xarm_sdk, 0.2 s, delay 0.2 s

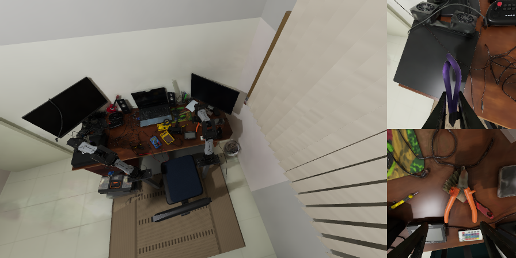R 371 -306 90, 15 -3 -99, -23 -97 -1, 91. L 284 658 151, 45 24 -86, 29 -95 -11, 22. Camera -348 -103 1239, 50 -10 -86, -21 -98 -1
right.set_servo_cartesian([371.5, -306.1, 89.7, -179.6, -8.6, -13.3])
right.set_gripper_position(842)
left.set_servo_cartesian([283.6, 657.5, 151.3, -172.8, -30.0, 13.6])
left.set_gripper_position(200)

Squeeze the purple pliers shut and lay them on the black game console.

right.set_servo_cartesian([383.0, -320.1, 79.7, -182.5, -7.6, -13.0])
right.set_gripper_position(850)
left.set_servo_cartesian([281.1, 664.8, 116.4, -172.9, -25.4, 8.2])
left.set_gripper_position(0)
